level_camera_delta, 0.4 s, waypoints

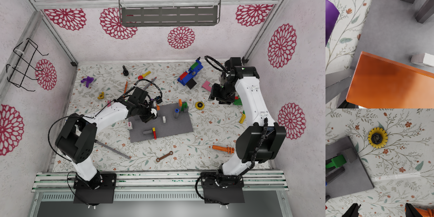R 243 718 393, -18 98 13, 95 20 -22, 49. L -75 847 385, 43 87 25, 48 2 -88, 58. Camera 905, -1 90 44, 100 2 0

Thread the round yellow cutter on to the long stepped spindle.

R487556547491524488497 L501494500501500499501
